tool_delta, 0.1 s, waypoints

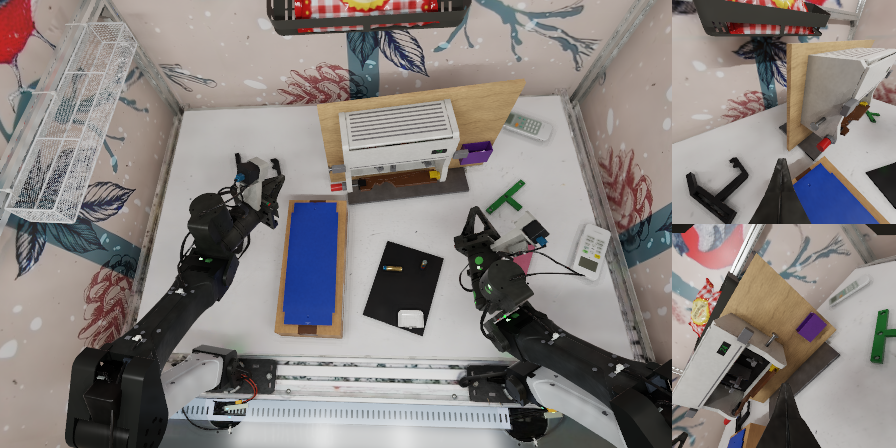R 227 688 310, 1 7 100, 62 78 -6, 0. L -168 650 380, 54 20 82, 83 1 -55, 0. Camera 853, -7 92 39, 100 8 0

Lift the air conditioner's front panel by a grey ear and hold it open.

R499462494508501529500 L528538516472502506500
